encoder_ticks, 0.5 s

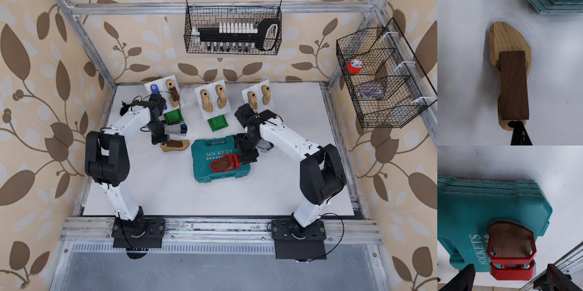R joints 32 101 78 -61 -16 109, 267 -85 120, -6 30 -95, -97 -24 -1, 74. L joints -10 109 81 -60 4 70, 355 232 79, 2 -8 -100, -99 -16 0, 0. Camera -122 -27 947, 47 3 -88, 1 -100 -2
2408,3192,2932,1355,1862,3290,74,1930,3292,2975,1364,2098,2849,0

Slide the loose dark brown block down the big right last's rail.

2408,3192,2932,1355,1862,3290,74,1924,3314,2977,1374,2117,2838,0
